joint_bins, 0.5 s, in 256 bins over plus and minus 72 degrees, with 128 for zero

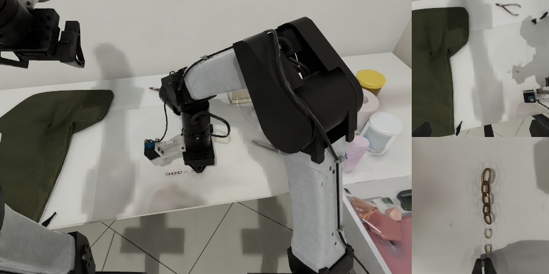R joints 36 112 74 -55 0 -61, 274 3 16, -4 -2 -100, 99 11 -4, 5. L joints 13 77 98 -83 7 12, 279 243 305, 48 -1 -88, -1 -100 0, 94. Camera -130 -22 560, 68 1 -73, 1 -100 -1

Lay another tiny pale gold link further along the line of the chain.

128 129 127 128 128 128 7 128 128 128 128 128 128 255
